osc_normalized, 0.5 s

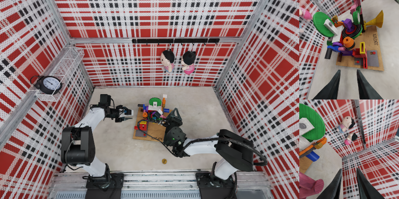R 305 -88 255, 96 -27 5, -15 -38 91, 35. L 343 178 163, 26 -78 -57, -90 1 -43, 40. Camera -126 56 880, 64 0 -77, -1 -100 0

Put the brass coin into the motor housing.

[0.145, -0.347, 0.112, 0.083, -0.052, -0.225, 0.24, -0.284, -0.259, -0.022, 0.254, -0.085, 0.096, 0.15]
